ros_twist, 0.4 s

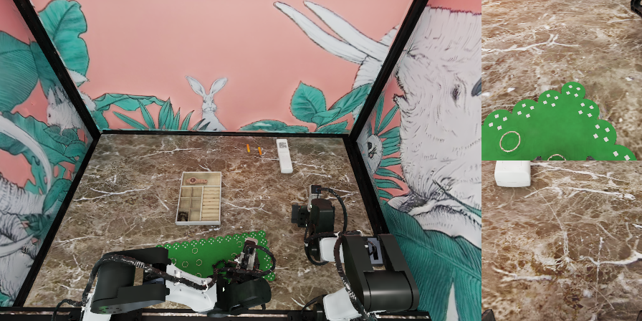R 356 -312 57, 83 -10 -55, -7 -99 8, 91. L 188 -103 48, 86 -29 -43, -30 -95 4, 28. Camera -111 -60 884, 63 -1 -78, 1 -100 2

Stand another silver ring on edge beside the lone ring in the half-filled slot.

right_twist: {linear: {x: 0.000, y: 0.000, z: 0.000}, angular: {x: 0.00, y: 0.00, z: 0.00}}
right_gripper: {position: 0.091}
left_twist: {linear: {x: 0.010, y: -0.004, z: -0.033}, angular: {x: 0.05, y: 0.00, z: 0.03}}
left_gripper: {position: 0.029}
